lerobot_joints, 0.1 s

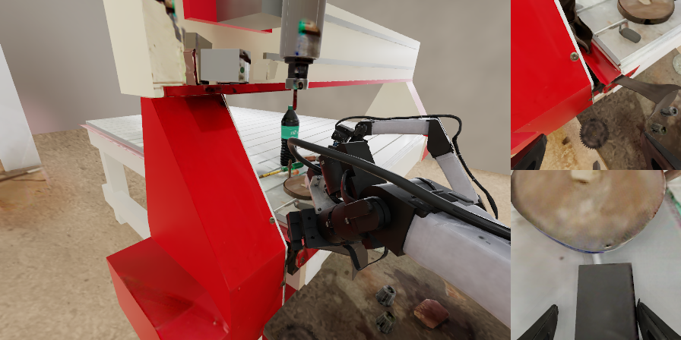R joints 8 125 118 -64 -38 -60, 471 -257 214, 17 65 -74, 96 -27 -2, 71. L joints -29 61 64 -44 6 5, 269 263 313, 62 -44 -65, -58 -82 0, 88. Camera 74 638 605, 64 -68 -37, -73 -69 0
{"right_j1.pos": 7.7, "right_j2.pos": 125.4, "right_j3.pos": 117.8, "right_j4.pos": -64.1, "right_j5.pos": -37.9, "right_j6.pos": -59.8, "right_grip.pos": 77, "left_j1.pos": -28.5, "left_j2.pos": 60.8, "left_j3.pos": 64.1, "left_j4.pos": -44.4, "left_j5.pos": 5.6, "left_j6.pos": 4.6, "left_grip.pos": 96}

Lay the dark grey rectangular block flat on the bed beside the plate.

{"right_j1.pos": 7.9, "right_j2.pos": 123.6, "right_j3.pos": 126.5, "right_j4.pos": -69.7, "right_j5.pos": -37.2, "right_j6.pos": -55.4, "right_grip.pos": 78, "left_j1.pos": -28.5, "left_j2.pos": 60.8, "left_j3.pos": 64.1, "left_j4.pos": -44.4, "left_j5.pos": 5.6, "left_j6.pos": 4.6, "left_grip.pos": 97}
